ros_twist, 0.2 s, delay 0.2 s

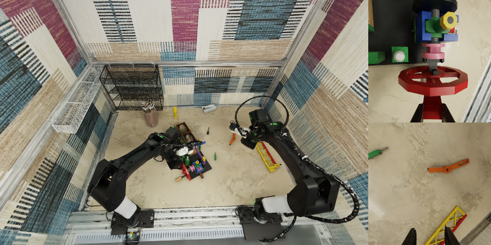R 321 -272 185, 38 3 -92, 77 -57 30, 32. L 216 78 121, -12 -41 -91, -87 -40 29, 20. Camera -111 61 889, 62 -2 -78, -3 -100 0

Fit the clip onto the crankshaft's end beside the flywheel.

right_twist: {linear: {x: 0.000, y: 0.000, z: 0.000}, angular: {x: 0.00, y: 0.00, z: 0.00}}
right_gripper: {position: 0.032}
left_twist: {linear: {x: -0.002, y: 0.001, z: -0.005}, angular: {x: 0.00, y: 0.00, z: 0.00}}
left_gripper: {position: 0.000}
